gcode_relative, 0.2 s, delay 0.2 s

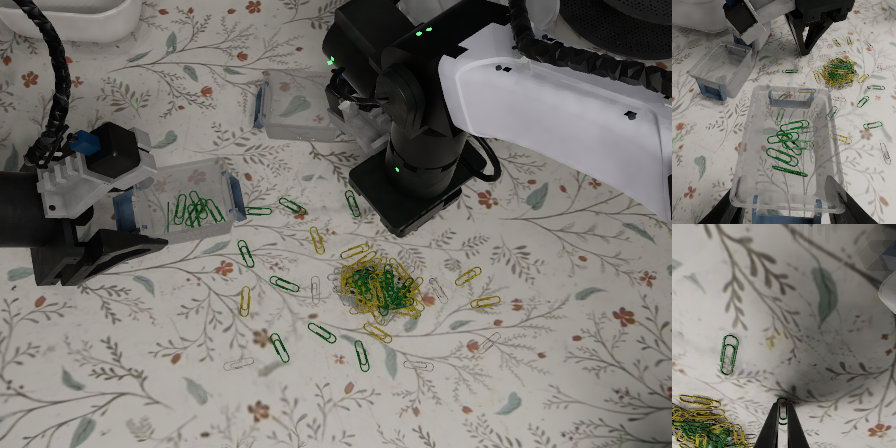R 278 -99 16, -4 -1 -100, 60 -80 -1, 7. L 251 130 75, 21 -78 -59, -96 -27 1, 56. Camera 3 3 704, 36 -5 -93, -1 -100 5

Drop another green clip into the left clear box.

T1 G91 G1 X-3.2 Y34.0 Z45.2 A9.1 B-0.1 C0.1 S0.0
T2 G91 G1 X0.0 Y0.0 Z0.0 A0.0 B0.0 C0.0 S14.2
